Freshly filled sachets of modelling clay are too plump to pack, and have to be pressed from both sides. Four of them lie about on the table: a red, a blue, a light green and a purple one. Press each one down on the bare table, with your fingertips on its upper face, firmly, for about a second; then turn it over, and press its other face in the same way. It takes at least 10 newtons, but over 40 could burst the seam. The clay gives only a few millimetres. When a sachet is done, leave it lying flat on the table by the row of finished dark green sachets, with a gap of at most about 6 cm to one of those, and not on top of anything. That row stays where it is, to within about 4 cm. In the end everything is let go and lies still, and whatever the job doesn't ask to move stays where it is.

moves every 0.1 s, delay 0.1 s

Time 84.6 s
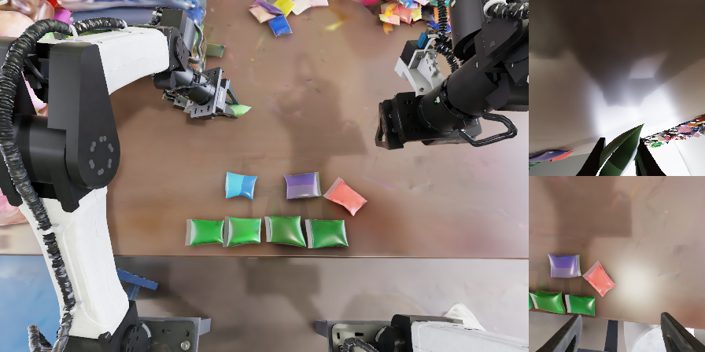C565 R559597307494598518599504513071 L486632348559579513517472594026

L497474492528523495500
L497477489529522496500
L496479487529522496500
L495480486529521497500
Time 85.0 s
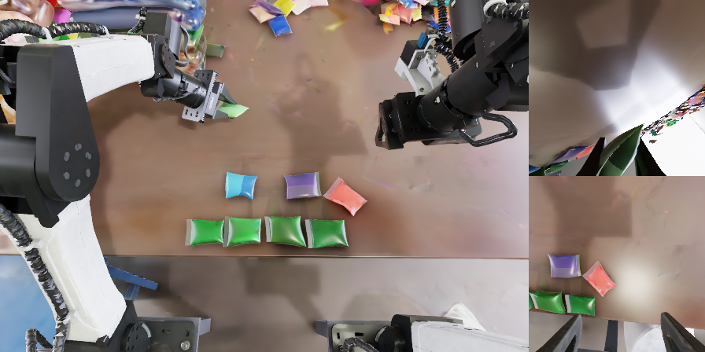C565 R559597307494598518599504513071 L484628346566573518532451581026

L495480486530521497500
L494480485531520497500
L494480483532520498500
L493481483533519498500
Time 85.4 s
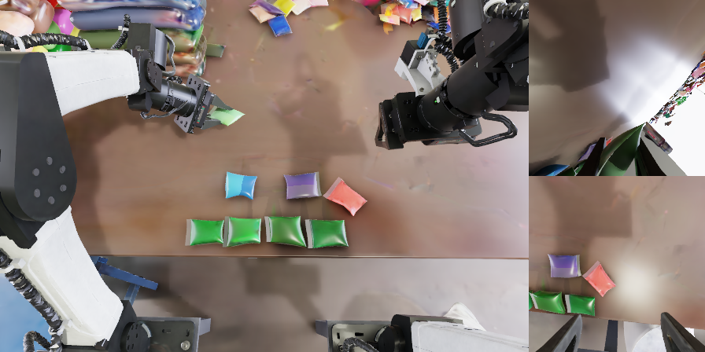C565 R559597307494598518599504513071 L482626341571566523542434562026

L494481482534519499500
L493482482534518499500
L493483481534518500500
L493484481535517500500
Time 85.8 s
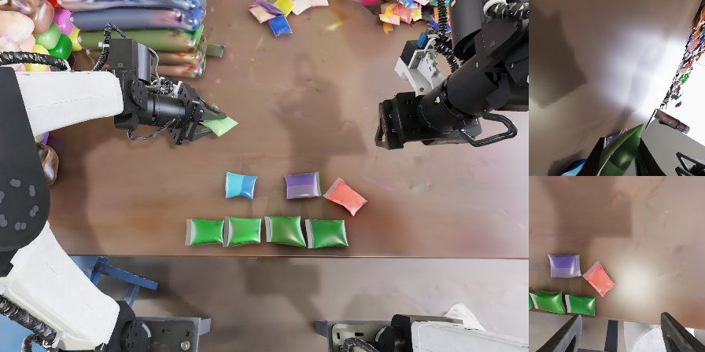C565 R559597307494598518599504513071 L479624336576559528548421538026

L493485480535516500500
L493486479536516501500
L493486479536515502500
L493486480537514502500
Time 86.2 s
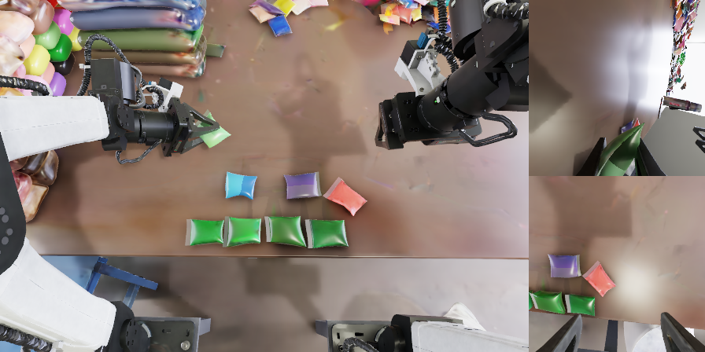C565 R559597307494598518599504513071 L476622330579551533551415510026

L493487479537514503500
L493488479537513503500
L493489479538513504500
L494490479538512505500
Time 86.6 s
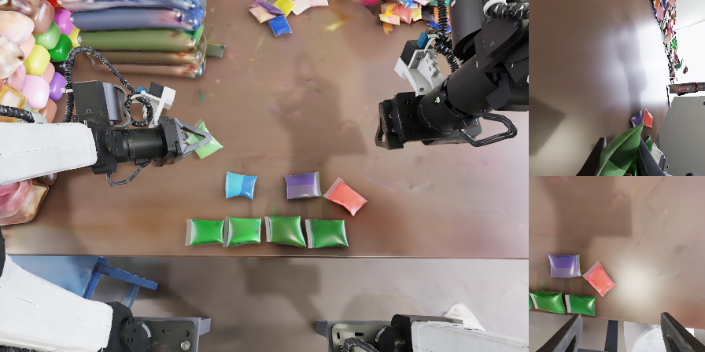C565 R559597307494598518599504513071 L473622324582543538552417482026

L494490480538512505500
L495491480538511506500
L495492480538511506500
L495493480538510507500
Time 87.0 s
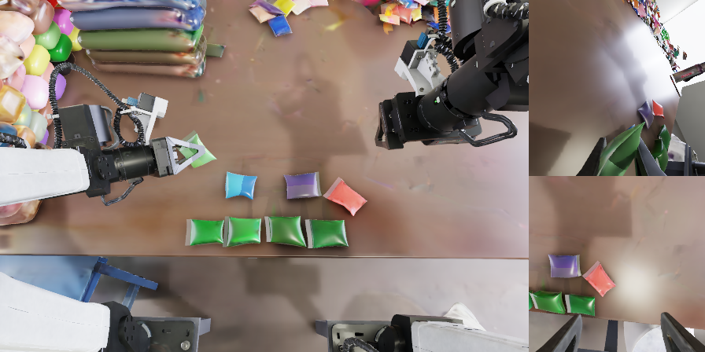C565 R559597307494598518599504513071 L470622319583535543553428456026

L495493481538510507500
L496493482538510508500
L497494482538509508500
L498497482537509508500
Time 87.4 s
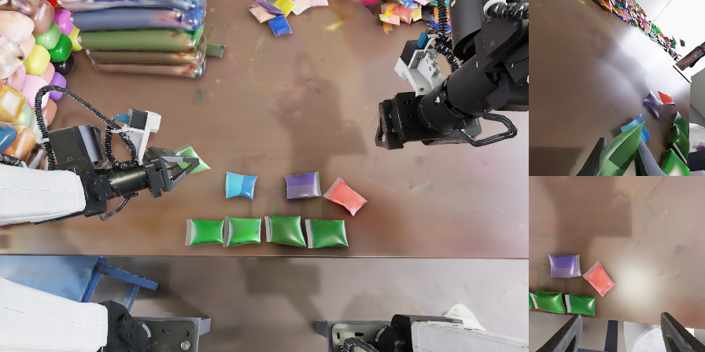C565 R559597307494598518599504513071 L468621315584527547554448434026

L498500482536509508500
L498502484535509509500
L499504484534509509500
L501505484534509508500
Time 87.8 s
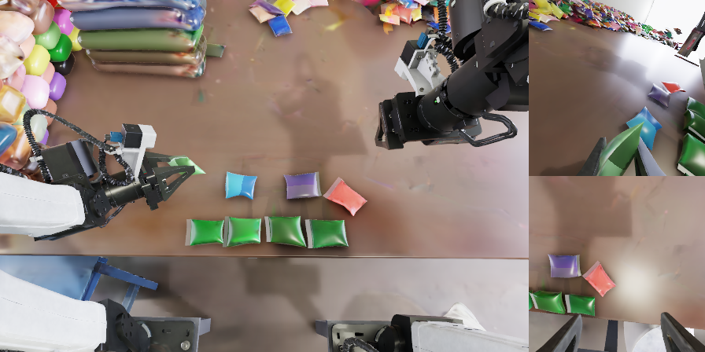C565 R559597307494598518599504513071 L466622312585519549552475419026

L502506484533509508500
L502505485533509508500
L502502487534509508500
L503503489526507506500
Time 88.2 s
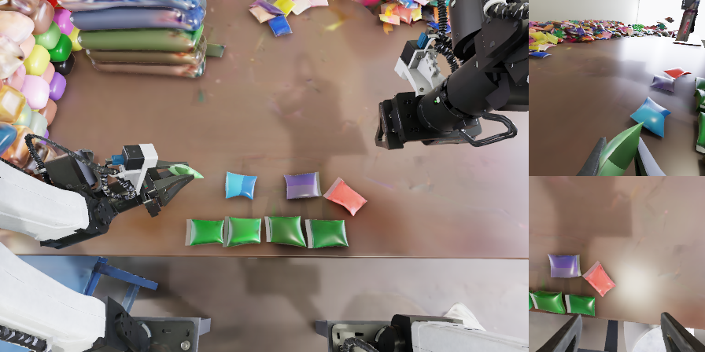C565 R559597307494598518599504513071 L466624310587512547547502412026

L503505489517505503500
L503505490510503502500
L503507490507503500500
L503508490504502500500
